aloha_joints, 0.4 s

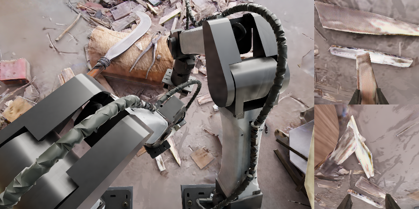R joints 12 133 82 -49 -7 34, 344 -73 91, -20 8 -98, -38 -92 0, 42. L joints -44 105 37 -22 0 15, 169 11 91, -1 1 -100, -85 -52 0, 20. Camera 63 11 725, 36 -3 -93, -3 -100 2
[-0.760, 1.840, 0.639, -0.382, 0.000, 0.264, 0.22, 0.213, 2.316, 1.423, -0.856, -0.127, 0.595, 0.46]

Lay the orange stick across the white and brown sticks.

[-0.903, 1.992, 0.750, -0.342, 0.001, 0.317, 0.00, 0.219, 2.321, 1.416, -0.887, -0.145, 0.613, 0.45]
